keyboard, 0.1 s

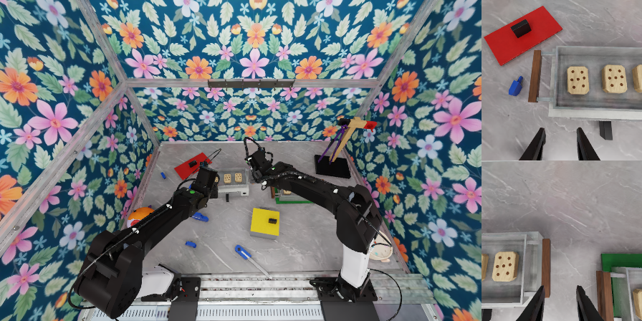R 83 661 463, -4 77 63, 100 2 4, 31. L -146 673 400, -6 75 66, 100 1 8, 33. Camera 804, 0 77 63, 100 0 0

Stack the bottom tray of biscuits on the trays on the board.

R> a5 f3 x1 L> a6 w4 k1 x1
